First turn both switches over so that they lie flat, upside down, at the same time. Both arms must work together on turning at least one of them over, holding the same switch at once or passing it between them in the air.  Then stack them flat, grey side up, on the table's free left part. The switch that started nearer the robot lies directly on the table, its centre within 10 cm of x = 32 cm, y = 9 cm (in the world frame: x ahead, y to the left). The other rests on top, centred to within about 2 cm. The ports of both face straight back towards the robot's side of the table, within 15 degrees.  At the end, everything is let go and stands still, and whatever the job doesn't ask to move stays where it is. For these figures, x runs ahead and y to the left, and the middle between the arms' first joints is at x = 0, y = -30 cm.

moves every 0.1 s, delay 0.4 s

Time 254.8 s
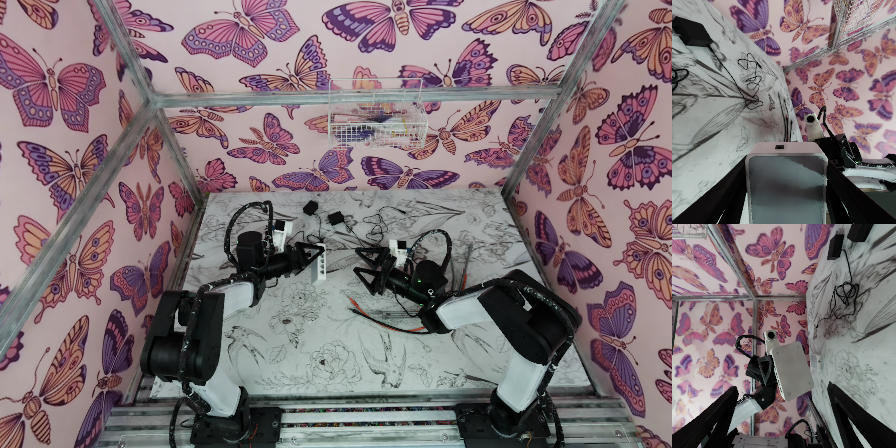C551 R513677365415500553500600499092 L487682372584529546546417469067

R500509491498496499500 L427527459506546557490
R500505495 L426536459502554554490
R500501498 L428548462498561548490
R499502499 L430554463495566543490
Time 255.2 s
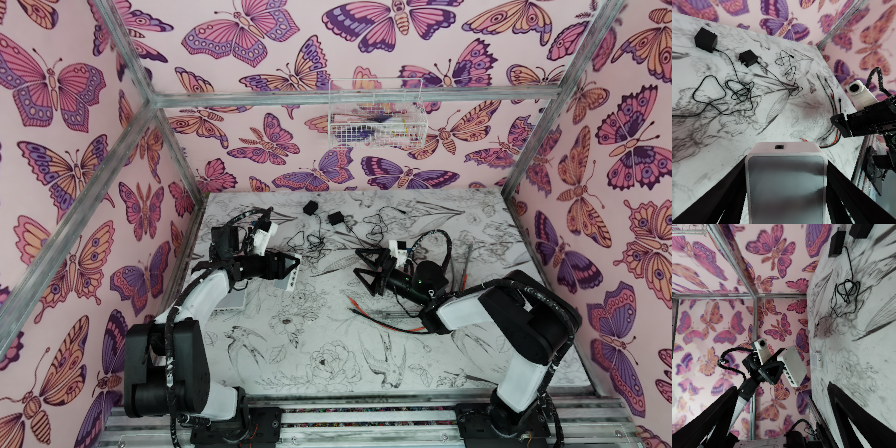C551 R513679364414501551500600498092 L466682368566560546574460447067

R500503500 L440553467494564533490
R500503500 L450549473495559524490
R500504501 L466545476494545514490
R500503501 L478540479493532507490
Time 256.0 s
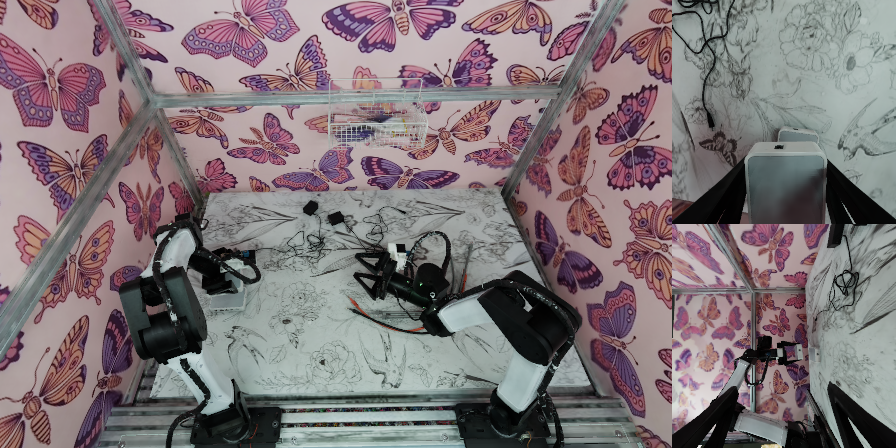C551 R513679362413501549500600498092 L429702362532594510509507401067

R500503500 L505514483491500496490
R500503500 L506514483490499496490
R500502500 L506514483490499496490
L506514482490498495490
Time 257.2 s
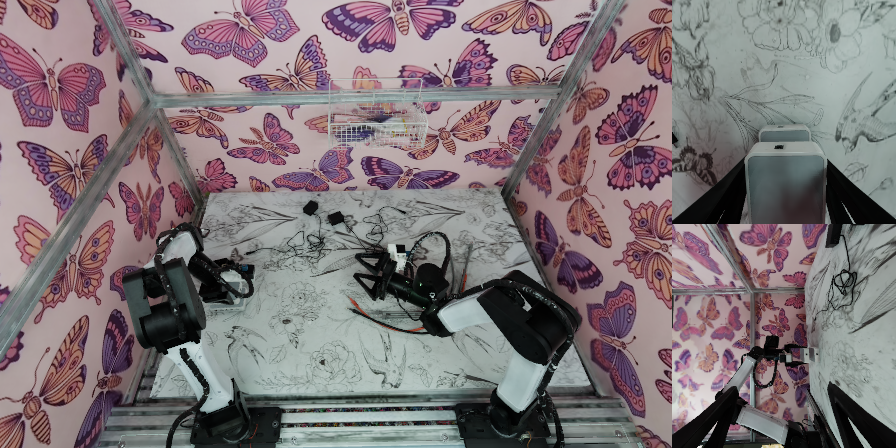C551 R513679362413501549500600498092 L429708358534594500500499400067

L500498501
L501498501
L501498501
L500497501
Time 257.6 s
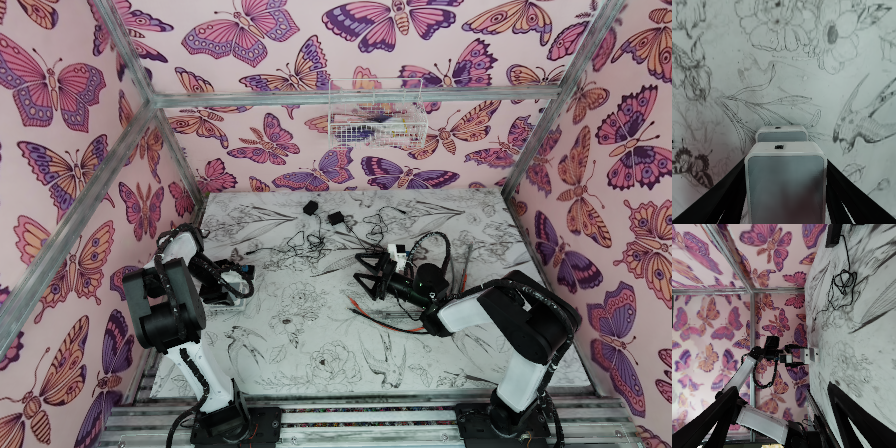C551 R513679362413501549500600498092 L429708358534594499501499400067

L500497502
L500497502
L500497502
L499497501
L499498501
L500498501
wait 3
L500504504
L502508508502499500490
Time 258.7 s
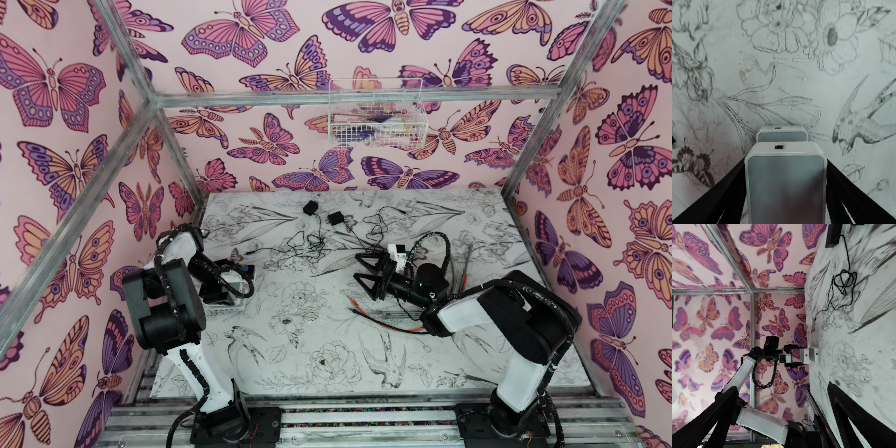C551 R513679362413501549500600498092 L429708358534594500501500400067

L502513508
L503520507501500500490
L504521502
L504521499497501499490
L504519499497500499490
L503516499497500499490
L503514499
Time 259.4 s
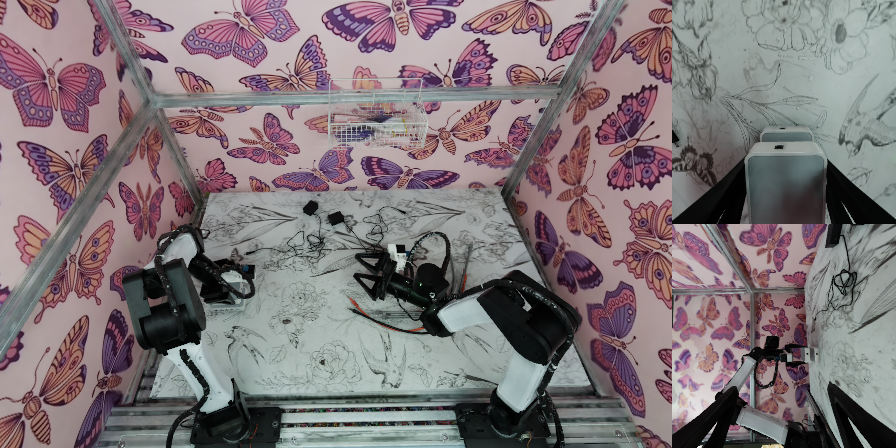C551 R513679362413501549500600498092 L429710359534594503502502400067

L503513499
L503511497496500499527
L504509495495500498527
L505493491493501498524
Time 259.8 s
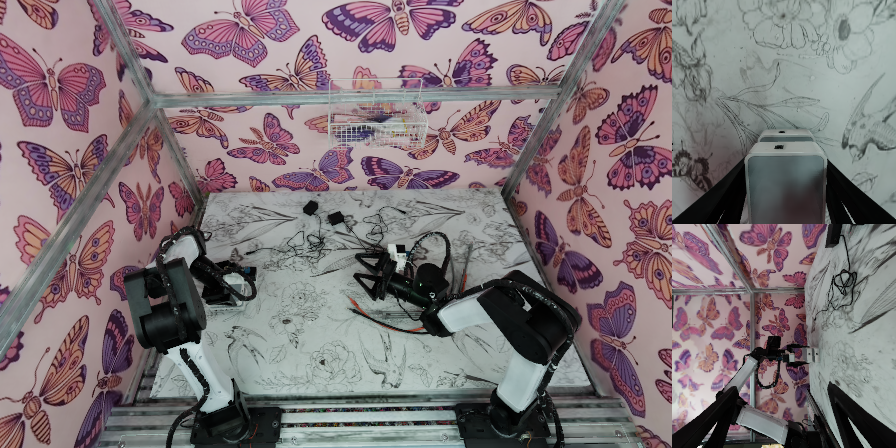C551 R513679362413501549500600498092 L429711359534594503502502400067

L506477487492501497500
L505460490493501498500
L504448494496500499500
L501451500500500500500
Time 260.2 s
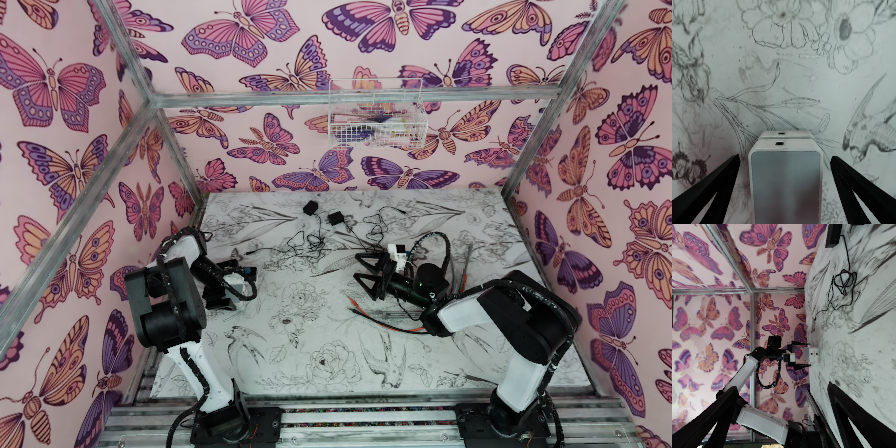C551 R513679362413501549500600498092 L430711358535594500502499400092

L499459504503500501500
L500476502
L501488500
L501494498
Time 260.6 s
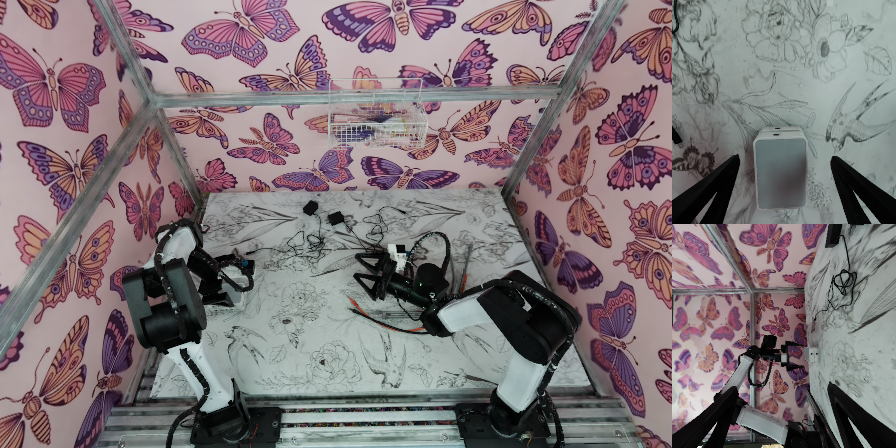C551 R513679362413501549500600498092 L430700358535594499502498400092

L501495500
L500495501
L500495501
L500495501
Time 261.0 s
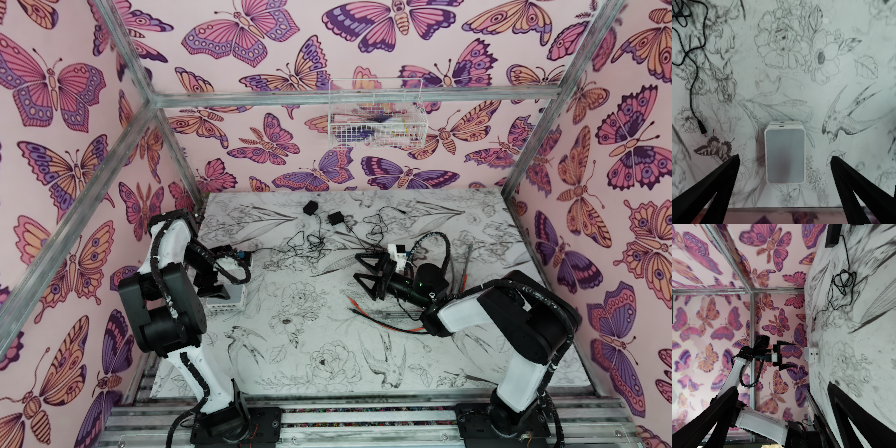C551 R513680362413502549500600498092 L430695359535594500502499400092

L500497501
L500498500
hold
hold
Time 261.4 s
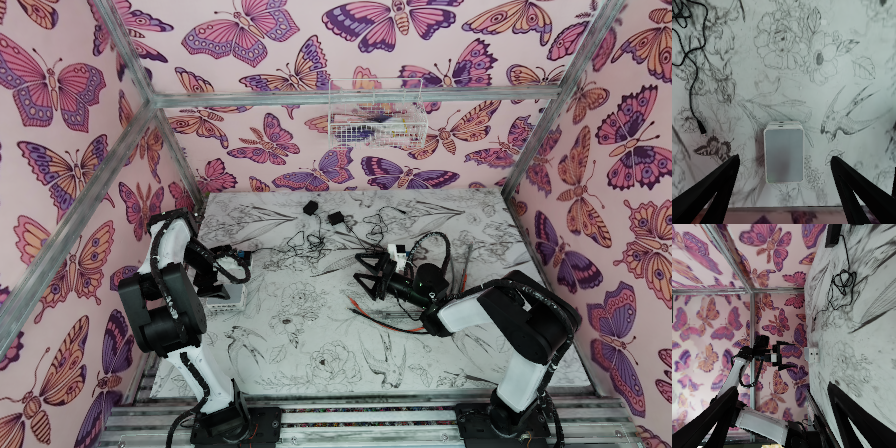C551 R513680362413502549500600498092 L430694359535594500502499400092

hold
hold
hold
hold
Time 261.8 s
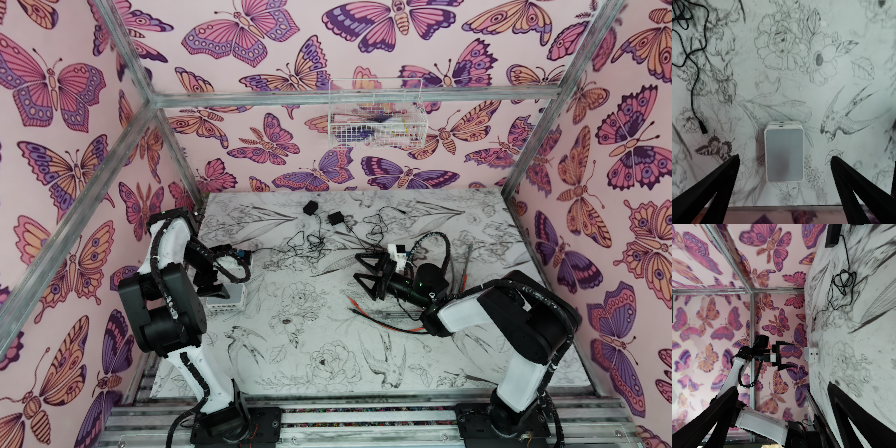C551 R513680362413502549500600498092 L430694359535594500502499400092

hold
hold
hold
hold
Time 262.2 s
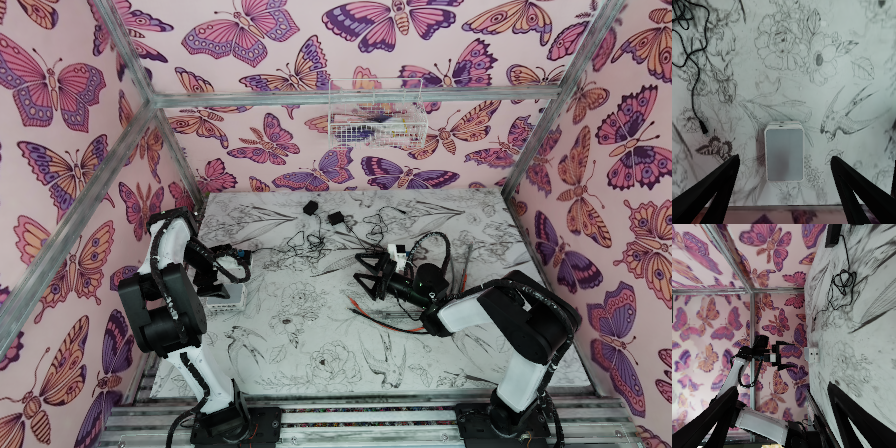C551 R513680362413502549500600498092 L430694359535594500502499400092

hold
hold
hold
hold
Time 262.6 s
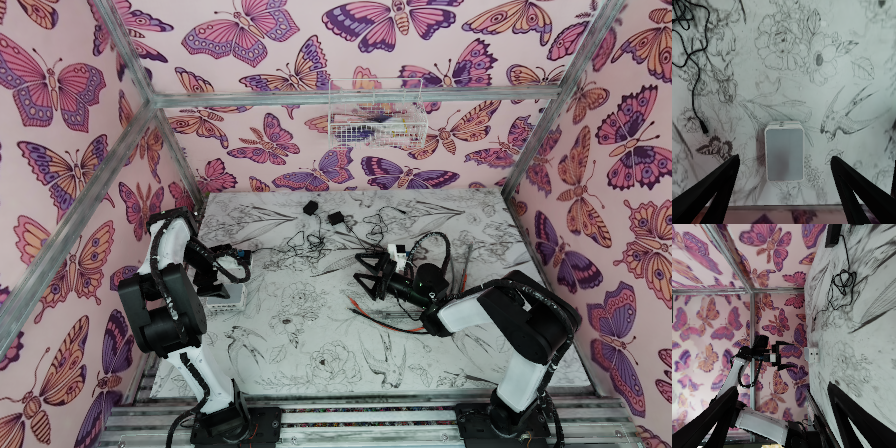C551 R513680362413502549500600498092 L430694359535594500502499400092

done
